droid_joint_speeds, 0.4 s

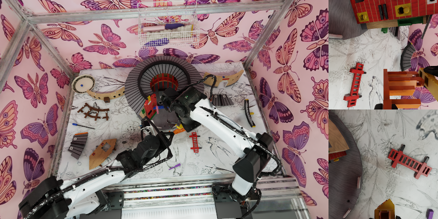R joints 41 108 104 -88 15 107, 287 -113 186, 12 -22 -97, -91 -41 -2, 18. L joints -57 81 39 15 -8 -81, 246 -28 161, 59 -66 -46, 16 -47 87, 6. Camera 25 7 869, 44 -2 -90, -6 -100 -1

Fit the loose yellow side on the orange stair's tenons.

[0.02, 0.01, -0.02, 0.03, 0.00, 0.01, 1.00, 0.00, 0.00, 0.00, 0.00, 0.00, 0.00, 1.00]
